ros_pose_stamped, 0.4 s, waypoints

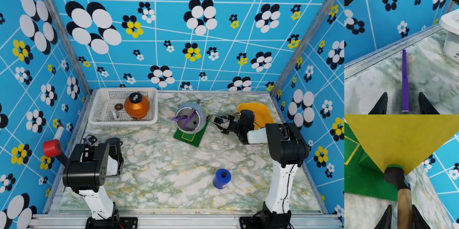R 501 -166 48, 64 68 -35, 70 -33 63, 28. L 327 436 29, 55 72 -42, 80 -60 1, 46. Camera -126 86 876, 62 -2 -78, -1 -100 2
right_pose: {position: {x: 0.5009, y: -0.1656, z: 0.0485}, orientation: {x: -0.586, y: -0.577, z: -0.568, w: 0.022}}
right_gripper: {position: 0.0284}
left_pose: {position: {x: 0.3273, y: 0.4356, z: 0.0290}, orientation: {x: -0.753, y: -0.378, z: -0.484, w: 0.236}}
left_gripper: {position: 0.0456}

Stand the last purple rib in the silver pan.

right_pose: {position: {x: 0.5010, y: -0.1656, z: 0.0486}, orientation: {x: -0.586, y: -0.577, z: -0.568, w: 0.022}}
right_gripper: {position: 0.0276}
left_pose: {position: {x: 0.3303, y: 0.4356, z: 0.0236}, orientation: {x: -0.762, y: -0.371, z: -0.477, w: 0.234}}
left_gripper: {position: 0.0466}
